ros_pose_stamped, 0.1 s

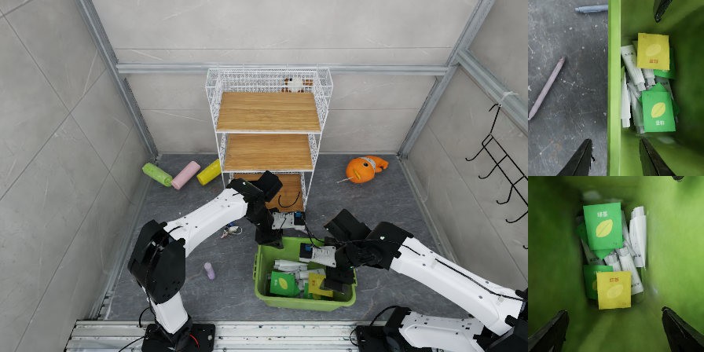R 145 -105 152, 6 36 -93, 99 -17 0, 86. L 239 16 152, -12 -47 -88, -99 7 10, 42. Camera -129 59 883, 65 1 -76, 1 -100 0
right_pose: {position: {x: 0.1448, y: -0.1048, z: 0.1524}, orientation: {x: -0.750, y: -0.634, z: -0.142, w: 0.122}}
right_gripper: {position: 0.0865}
left_pose: {position: {x: 0.2386, y: 0.0159, z: 0.1521}, orientation: {x: 0.670, y: -0.699, z: 0.133, w: 0.211}}
left_gripper: {position: 0.0423}

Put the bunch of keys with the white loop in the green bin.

right_pose: {position: {x: 0.1449, y: -0.1048, z: 0.1525}, orientation: {x: -0.750, y: -0.634, z: -0.142, w: 0.122}}
right_gripper: {position: 0.0878}
left_pose: {position: {x: 0.2393, y: 0.0133, z: 0.1559}, orientation: {x: 0.674, y: -0.693, z: 0.134, w: 0.218}}
left_gripper: {position: 0.0438}
